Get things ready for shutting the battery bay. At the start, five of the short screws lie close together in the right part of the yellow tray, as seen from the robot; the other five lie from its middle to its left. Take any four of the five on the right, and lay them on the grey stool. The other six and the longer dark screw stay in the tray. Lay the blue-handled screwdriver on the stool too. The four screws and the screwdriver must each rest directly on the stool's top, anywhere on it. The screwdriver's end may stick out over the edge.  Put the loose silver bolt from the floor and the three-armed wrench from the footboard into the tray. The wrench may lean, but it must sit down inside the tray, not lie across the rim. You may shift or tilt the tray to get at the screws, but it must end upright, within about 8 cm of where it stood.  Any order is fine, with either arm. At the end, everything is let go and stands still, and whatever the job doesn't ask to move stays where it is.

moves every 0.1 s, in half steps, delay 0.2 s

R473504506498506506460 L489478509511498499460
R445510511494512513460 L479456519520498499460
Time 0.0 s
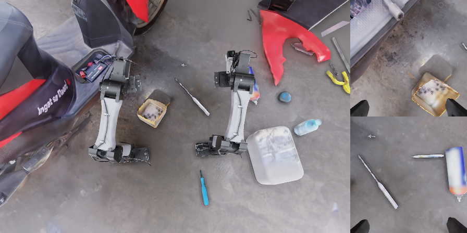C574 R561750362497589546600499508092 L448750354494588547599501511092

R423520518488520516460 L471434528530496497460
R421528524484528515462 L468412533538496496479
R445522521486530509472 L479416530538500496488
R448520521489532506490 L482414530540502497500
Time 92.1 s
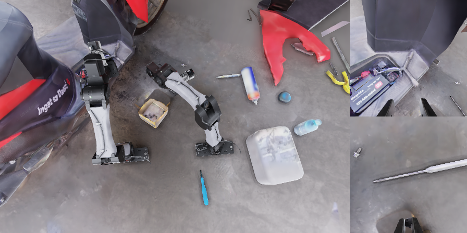C574 R512783367537589526546507411009 L433719367493556582598489516031

R578470520507512514500
R564470518507510514500
R563470513508508512500
R563470510508508512500
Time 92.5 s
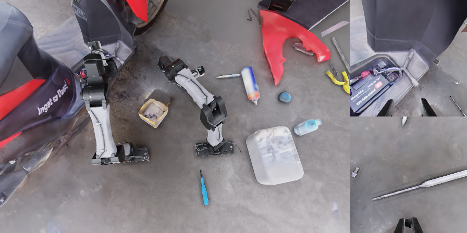C574 R524781370538589523539507408009 L433719367493556582598489516031

R577472509508512512500
R565472511509510514500
R564472505511510512500
R564474500511508512500
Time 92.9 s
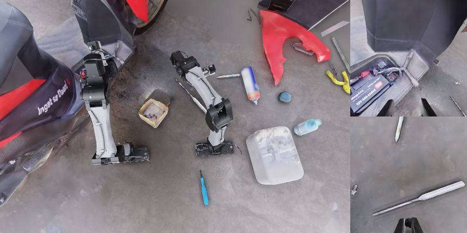C574 R535779371539590521532508405009 L433719367493556582598489516031

R576472497511512512500
R561472500512510510500
R559472496512508510500
R562476493513508509500
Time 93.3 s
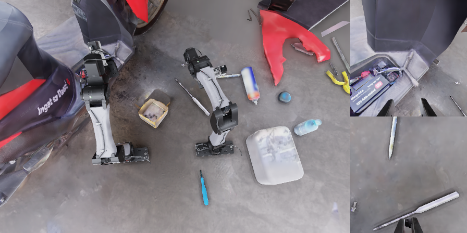C574 R547777371539590519524510403009 L433719367493556582598489516031

R577476487513512509500
R559476493513510509500
R555474489515508507500
R557478486515508507500
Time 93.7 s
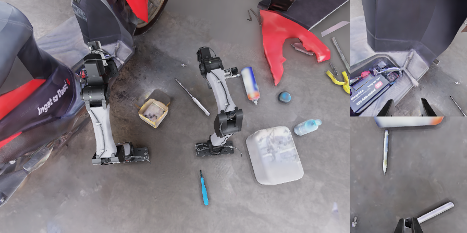C574 R559775368539590517516511402009 L433719367493556582598489516031

R571478479516512506500
R580474474517516504500
R577474472517514504500
R570476474517512504500
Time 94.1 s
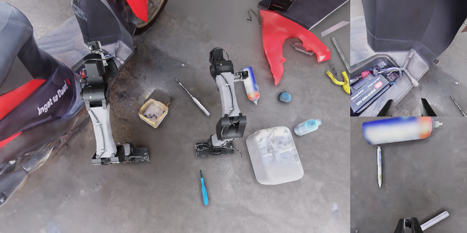C574 R570774364540590515508513401009 L433719367493556582598489516031

R569478470517512502500
R569478467516512500500
R563478467514510499500
R566478464514512499500
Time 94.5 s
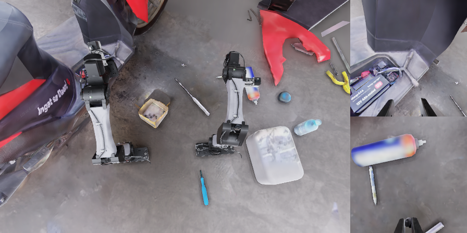C574 R582773357541590511497514401009 L433719367493556582598489516031

R565482461513512498500
R560482465513512498500
R560482462511512496500
R559482459511512496500
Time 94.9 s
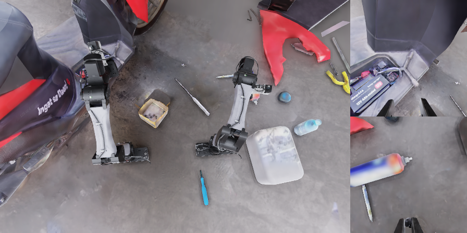C574 R593772349543590506487513402009 L433719367493556582598489516031

R555484461510510495500
R555484455510512495500
R556484454508512494500
R552484455508512494500
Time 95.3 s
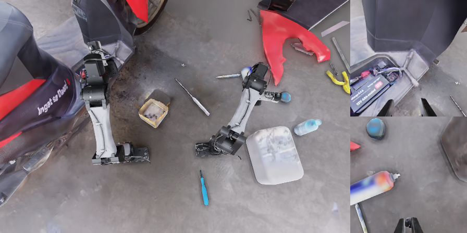C574 R602772341544590500477511403009 L433719367493556582598489516031

R550484451505512494500
R550484448505512494500
R547484448505512494500
R544484443505512494500
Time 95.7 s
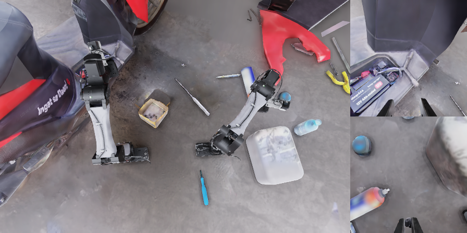C574 R610772331543590492467507406009 L433719367493556582598489516031

R541484440504512493500
R539484443504512493500
R535484438504512493500
R535484432504514493500
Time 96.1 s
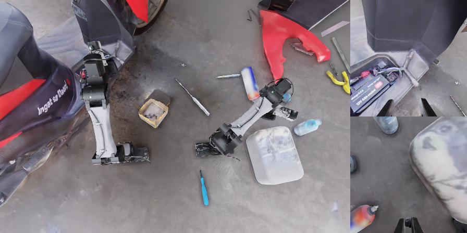C574 R617772320541590484457503410009 L433719367493556582598489516031

R529484436504512493500
R525484434502512491500
R522484432502512491500
R521484433502512491500
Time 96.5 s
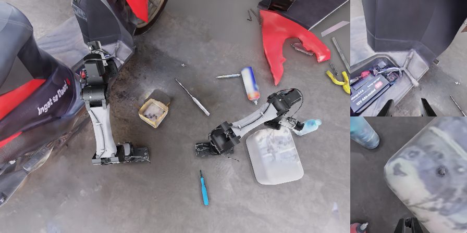C574 R621772308537590477448499414009 L433719367493556582598489516031

R518484428502514491500
R516486429502512491500
R512486434501512490500
R512496447502506489500
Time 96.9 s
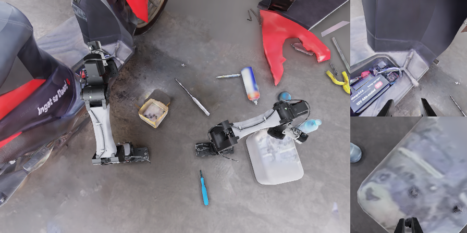C574 R623773295532590470439495421009 L433719367493556582598489516031

R512502462503502487500
R513504469503500487500
R516496482505498485500
R516496490506498484500
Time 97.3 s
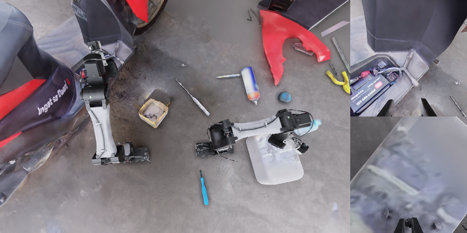C574 R622776286527590466436491424009 L433719367493556582598489516031

R515498495507498482500
R515500495507498482500
R517498496507498482500
R520496496509498481500
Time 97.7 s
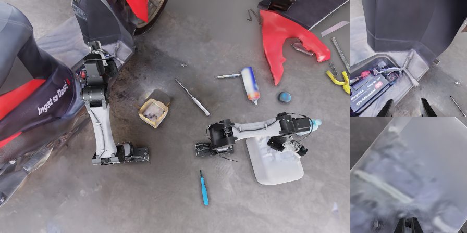C574 R622778284527590466436490424009 L433719367493556582598489516031

R518496497507498480500
R517494496506498481500
R515494497506498484500
R515494497506500487500
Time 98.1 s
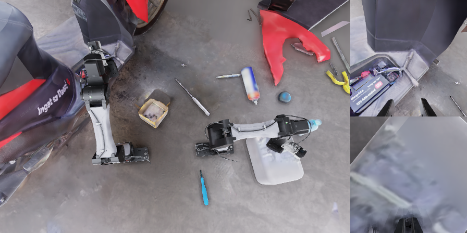C574 R622780284529590467436493424009 L433719367493556582598489516031

R515494497506500487500
R514494499506500487500
R514494499506500487500
R516494500506500487500
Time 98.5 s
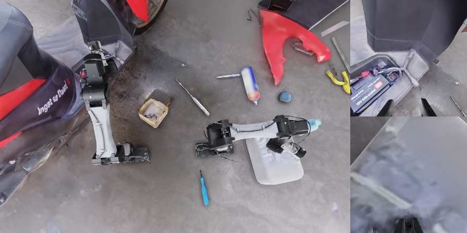C574 R622780283529590467436493423009 L433719367493556582598489516031

R516494500504500490500
R513494503502500491500
R510494504502498494500
R509494502502498494500
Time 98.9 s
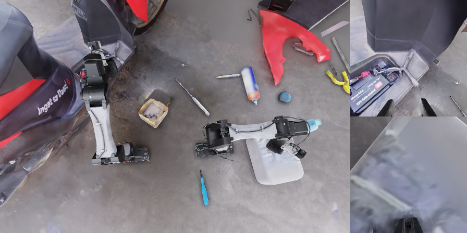C574 R623780283532589468436496424009 L433719367493556582598489516031

R509494502502500494500
R504494501
R502496501
R500496500
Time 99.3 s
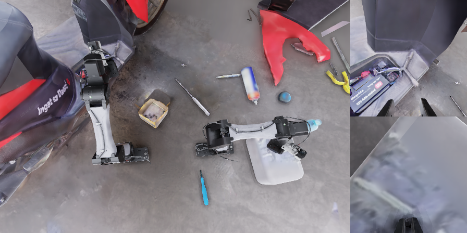C574 R624779283533589469436498423009 L433719367493556582598489516031

hold
hold
R500496500501500498514
R500496500500500500514
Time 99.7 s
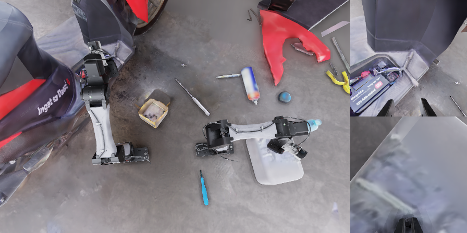C574 R624779283534589469436498423009 L433719367493556582598489516031

R500496500500500500509
hold
hold
hold
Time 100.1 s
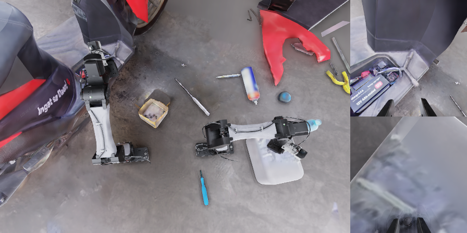C574 R624779283534589470436499423023 L433719367493556582598489516031

R496470505
R493444508
R490428536501492498495
R483432562502486501495
R475468584503480505495
R473490586503482508500
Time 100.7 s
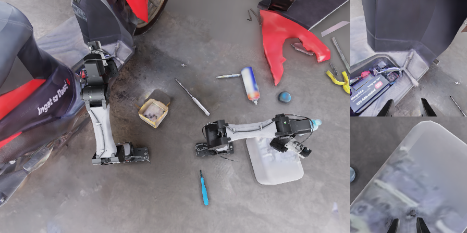C574 R625769288541587473439504421019 L433719367493556582598489516031

R476506567502488510500
R478504568502488507500
R478502574503486505500
R481502568502486504500
